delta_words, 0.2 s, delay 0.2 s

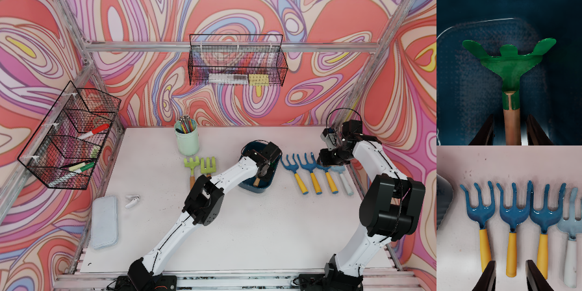R 429 763 550, -10 91 39, 99 7 11, 33. L 190 875 566, 20 88 42, 85 5 -52, 36. Camera 899, 0 77 64, 100 0 0

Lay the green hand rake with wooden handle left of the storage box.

R right 1 up 2 tipaway 0 open 1 L right 0 close 36
